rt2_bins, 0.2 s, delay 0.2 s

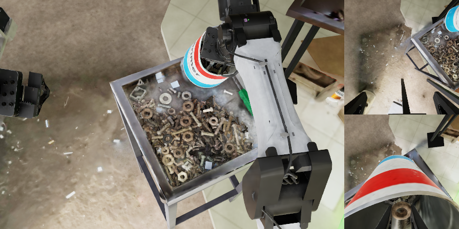R 525 -55 144, 42 13 -90, 2 -99 -13, 27. L 280 273 302, 48 -1 -88, 1 -100 2, 95. Camera 71 -32 802, 39 8 -92, 20 -98 0

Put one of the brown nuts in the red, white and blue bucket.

0 128 128 128 128 128 127 142 128 128 128 128 128 128 0
